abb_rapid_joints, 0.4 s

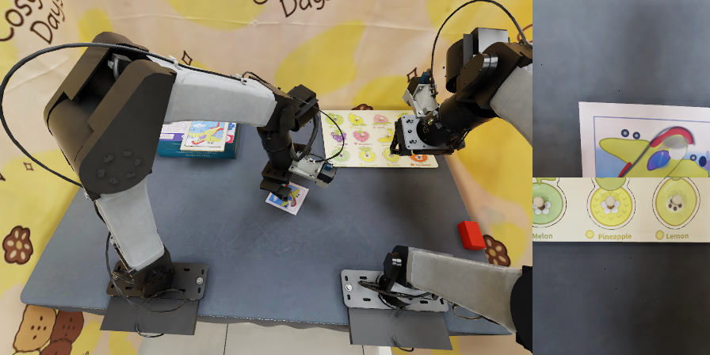R joints -9 68 59 -61 -4 -11, 252 -267 158, 33 2 -94, 6 -100 0, 46. L joints -44 106 69 -46 14 69, 229 -37 47, -7 -27 -96, -91 40 -4, 91. Camera -88 3 558, 54 4 -84, 5 -100 -1
T_ROB_R: MoveAbsJ [-8.8,68.3,58.7,-61.3,-3.9,-11.4], vmax, fine, tool0;
T_ROB_R: g_MoveTo 46.3;
T_ROB_L: MoveAbsJ [-43.9,105.7,69.5,-45.9,13.9,69.2], vmax, fine, tool0;
T_ROB_L: g_MoveTo 91.1;

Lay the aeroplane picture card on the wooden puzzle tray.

T_ROB_R: g_MoveTo 46.4;
T_ROB_L: MoveAbsJ [-43.8,108.2,67.3,-44.9,14.0,69.8], vmax, fine, tool0;
T_ROB_L: g_MoveTo 91.9;
